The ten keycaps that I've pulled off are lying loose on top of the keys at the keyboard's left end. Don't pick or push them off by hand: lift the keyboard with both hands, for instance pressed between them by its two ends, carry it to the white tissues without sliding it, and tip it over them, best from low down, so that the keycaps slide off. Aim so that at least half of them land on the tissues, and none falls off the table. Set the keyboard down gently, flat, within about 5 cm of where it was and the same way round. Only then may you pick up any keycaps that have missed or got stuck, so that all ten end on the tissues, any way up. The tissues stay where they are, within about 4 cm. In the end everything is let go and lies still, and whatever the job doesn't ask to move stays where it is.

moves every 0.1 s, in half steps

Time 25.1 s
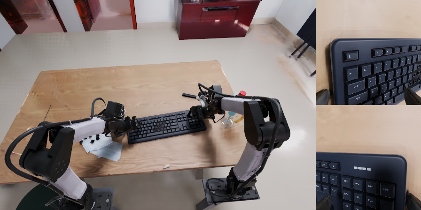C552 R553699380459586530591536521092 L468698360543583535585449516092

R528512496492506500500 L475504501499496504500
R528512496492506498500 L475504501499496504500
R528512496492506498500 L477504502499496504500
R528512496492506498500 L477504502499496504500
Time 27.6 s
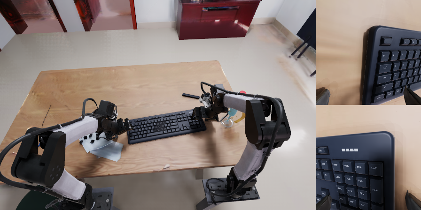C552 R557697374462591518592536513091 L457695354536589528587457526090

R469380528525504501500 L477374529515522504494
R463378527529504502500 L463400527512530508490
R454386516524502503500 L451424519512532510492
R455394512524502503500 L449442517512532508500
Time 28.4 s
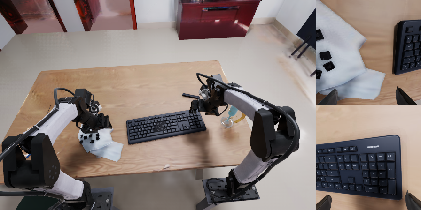C552 R553681373470592524595529509091 L434682349525596514596474511069

R457392498524504505500 L436488513504534514492
R457396498524504505500 L438490513504532514500
R457394496524504505500 L435494515504532514492
R459394492524504505500 L432500513504532516492
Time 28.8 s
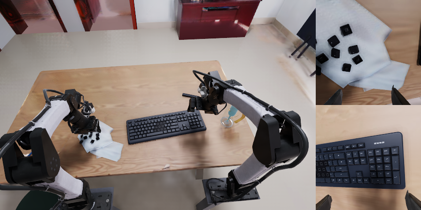C552 R550673370473593526596526507091 L422683346517598506598482501058

R461396491524504505500 L434502512504532516500
R462398489523504507500 L438508513502530515492
R464402489523504507500 L444510515502528513492
R465408490523502507500 L451512517503526511500
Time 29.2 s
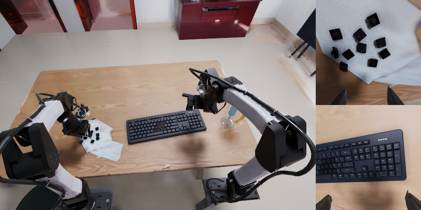C552 R547667367477593528597523504091 L411687343509600499599491490048

R467414490522502509500 L460508517504524509500
R471422494521502508500 L475504522507518506500
R473424494520500510500 L484508527507516504495
R472426496520500510500 L490512526508512502495
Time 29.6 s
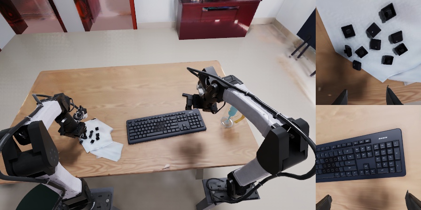C552 R546664366480593530598521502091 L405689343503600497598496483045

R471428494520498510500 L495516524506510502500
R471428494522498511500 L497518518504508499500
R473428494521498512500 L500520515502508499500
R473428494519498512500 L500520513501508498500
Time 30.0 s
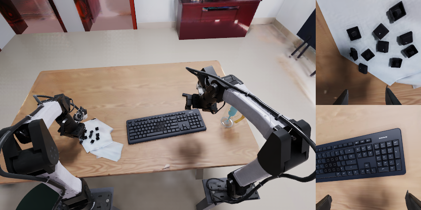C552 R546662365481593531598520502091 L403691343500600497598499479044

R473430492519498512500 L502520513502508499500
R473432494519496512500 L504516516503506497500
R474436497519496512500 L506512516504504495500
R474438497519496512500 L508508517506504495500
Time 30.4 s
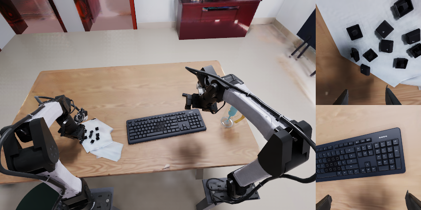C552 R545661365481593531598519501091 L402693343498600495597501477044

R473438498519496512500 L510506517506504493500
R475438499519496512500 L511504518506502493500
R475438499519496514500 L511504518506502493500
R480448498516496511500 L510504515506502495500
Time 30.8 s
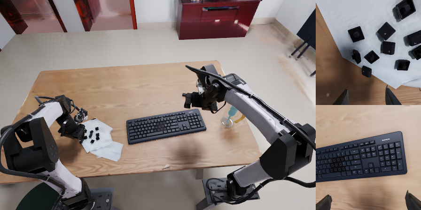C552 R544656364479591536598522503091 L402693343498600496597501477044

R486470498510496509500 L511502514504502495500
R489490501503498505500 L510500509504502495500
R494500500 L507498506
R494502500 L505496506
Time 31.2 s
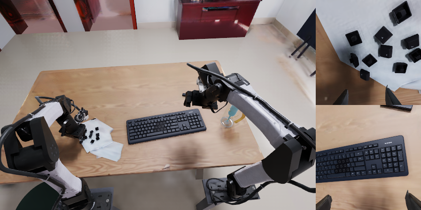C552 R543653364477589539597523504091 L403694344500600497597499477044

R496502501 L503496505
R496502501 L499498504
L499496504
hold
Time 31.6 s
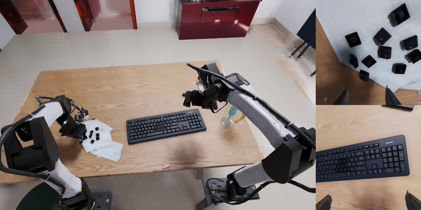C552 R542653364476589539597524504091 L403694344501600498597499477044

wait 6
L496508499500504500500
L494518498500508500500
L491528495500510500494
L496536486496512499494
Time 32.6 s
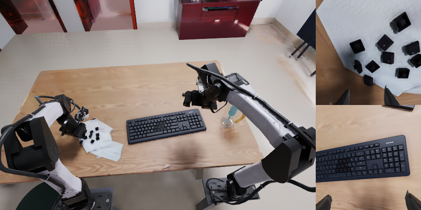C552 R542653364476589538597524504091 L402694347499600502596501472040

L498538477492508498500
L499538475490504497500
L500536479490502497500
L500538479490500497500
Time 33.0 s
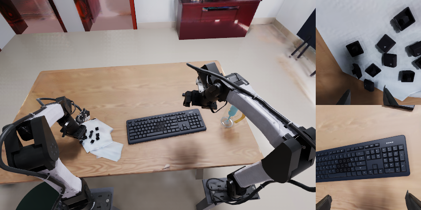C552 R542653364476589538597524504091 L402697346499600502595501469038

L502536480492500498500
L502534478492498498500
L502532478492498498500
L502528480490498497500
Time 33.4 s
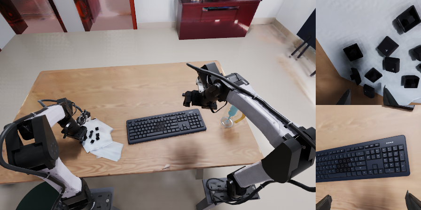C552 R542653364476589538597524504091 L402700346499600502595501469038

L502526478490498497500
L500522479492498498500
L502520480492498498500
L502520480492498498500
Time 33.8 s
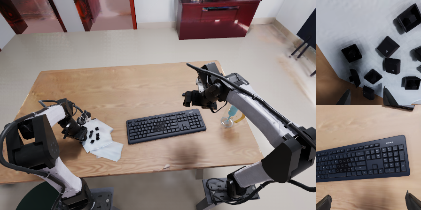C552 R542653364476589538597524504091 L402701346500600501595501469038

L500518479492498498500
L501516484494498498500
L498508491
L499504496
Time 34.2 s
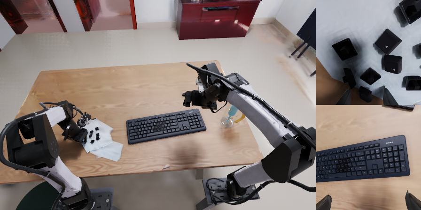C552 R542653364476589538597524504091 L402702344501600498595499470038

hold
hold
hold
hold
L500500500500500500495
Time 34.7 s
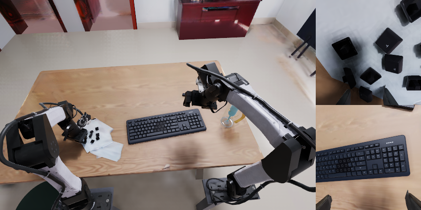C552 R542653364476589538597524504091 L402703344501600498595499470037

L500500500500500500495
L500500500500500500494
L500500500500500500494
L500500500500500500494
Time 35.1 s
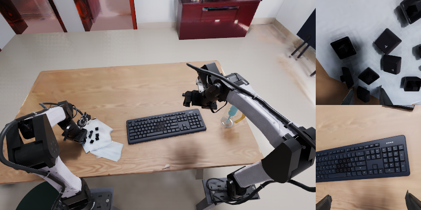C552 R542653364476589538597524504091 L402703344501600498595499470028

L500500500500500500494
L500500500500500500494
L500500500500500500494
L500500500500500500494
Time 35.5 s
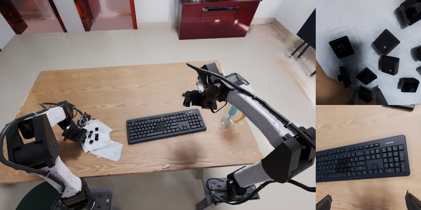C552 R542653364476589538597524504091 L402703344501600498595499470019

L500500500500500500494
L500500500500500500494
L500500500500500500494
L500500500500500500494
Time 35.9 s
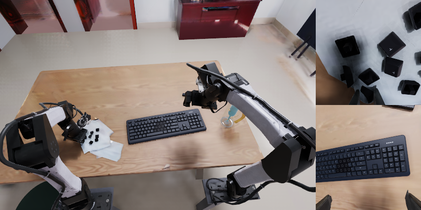C552 R542653364476589538597524504091 L402703344501600498595499470015

L500500500500500500495
L500500500500500500495
L500480500500500500507
L500460500
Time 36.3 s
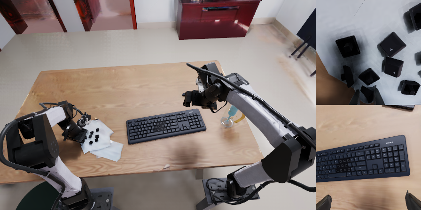C552 R542653364476589538597524504091 L402703343501600496595498470015

L498434506
L492410521509500505500
L490412541515502506500
L493422552517502507500
